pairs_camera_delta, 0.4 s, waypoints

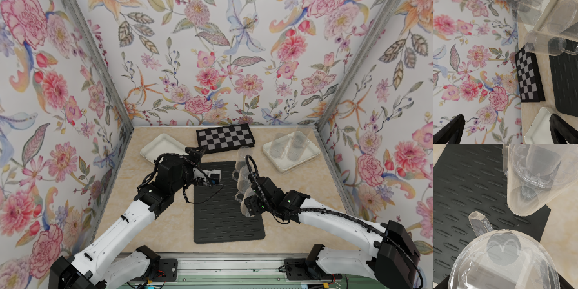R 152 225 829, -26 15 95, 90 -33 30, 73. L -47 56 747, 54 -39 75, -2 88 47, 91. Camera 901, 0 -64 -77

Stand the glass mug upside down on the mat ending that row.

R: position x=+0 y=+5 z=+8 rotation rx=+1.1 ry=+0.0 rz=-0.7 grip=-41 | L: position x=+0 y=+0 z=+0 grip=+1
